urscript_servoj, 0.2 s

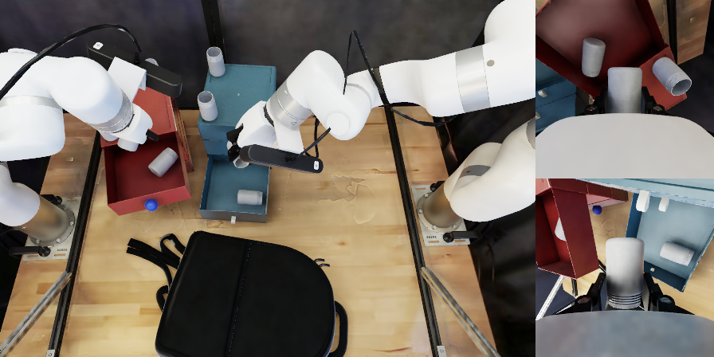R joints -35 -9 27 49 32 27 -130, 68 -3 240, -9 55 -83, 8 -82 -56, 40. L joints 26 -27 -19 53 13 84 -60, 104 228 303, 36 13 -92, 34 90 26, 40. Camera -328 -54 946, 43 -1 -90, -4 -100 -1
servoj([-0.6105, -0.1508, 0.4691, 0.8473, 0.5542, 0.4650, -2.2732]) # right
rq_move(142) # right
servoj([0.4587, -0.4796, -0.3377, 0.9319, 0.2263, 1.4603, -1.0412]) # left
rq_move(141) # left

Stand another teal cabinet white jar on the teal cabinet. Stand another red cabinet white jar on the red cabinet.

servoj([-0.5714, -0.2379, 0.3488, 0.8129, 0.8951, 0.5285, -2.3324]) # right
rq_move(255) # right
servoj([0.4980, -0.5057, -0.4620, 0.8746, 0.3891, 1.4007, -1.2500]) # left
rq_move(255) # left
